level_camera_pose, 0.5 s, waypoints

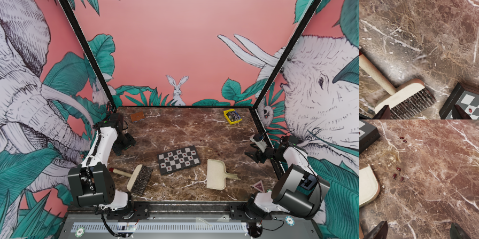R 398 732 399, -55 63 55, 68 -4 73, 66. L -283 717 392, 2 99 13, 75 -10 65, 66. Camera 874, 0 76 65, 100 0 0
R599683350445563555568496573066 L429679348502599513575490565066

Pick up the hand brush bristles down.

R602677345430561537547500589065 L427676340515598489560500580065
